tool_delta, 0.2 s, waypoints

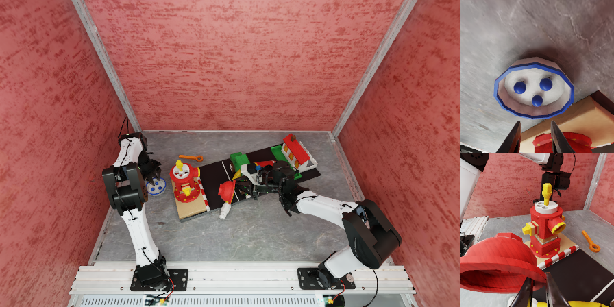R 27 686 409, -97 18 17, 17 0 98, 13. L -336 825 499, 15 98 -14, 50 5 87, 31. Camera 886, 1 78 63, 100 -1 0

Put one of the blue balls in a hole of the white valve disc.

R500500500500500500487 L499502517501501500499
